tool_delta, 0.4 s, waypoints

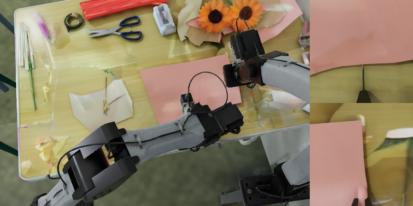R 234 829 405, -1 93 37, 99 -5 15, 8. L 83 838 214, -7 98 21, 98 3 20, 0. Camera 852, -2 93 36, 100 2 0

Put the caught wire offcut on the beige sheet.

R500500500499501501494 L486499491499497501499
